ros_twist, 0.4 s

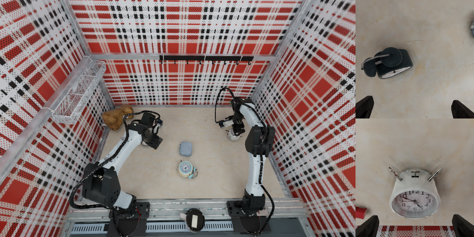R 454 -340 86, -1 -17 -99, 100 1 -1, 92. L 332 206 154, 39 -9 -92, -54 -83 -15, 91. Camera -123 76 888, 64 -2 -77, -2 -100 2

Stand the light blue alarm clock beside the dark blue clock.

right_twist: {linear: {x: 0.000, y: 0.000, z: 0.000}, angular: {x: 0.00, y: 0.00, z: 0.00}}
right_gripper: {position: 0.092}
left_twist: {linear: {x: -0.090, y: -0.144, z: -0.040}, angular: {x: 0.34, y: 0.24, z: -0.98}}
left_gripper: {position: 0.092}
